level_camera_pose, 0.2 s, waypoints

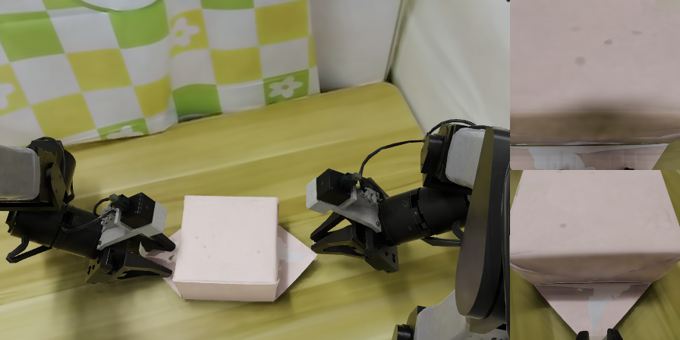R 85 668 355, -80 60 4, 6 1 100, 13. L -122 712 353, 86 51 -5, -6 0 -100, 36. Camera 726, 0 82 57, 100 0 0
R521667339420560504506501600013 L470678338586551495494500400036

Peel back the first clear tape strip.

R521667338420560503505501600005 L468681339583556495495499400036
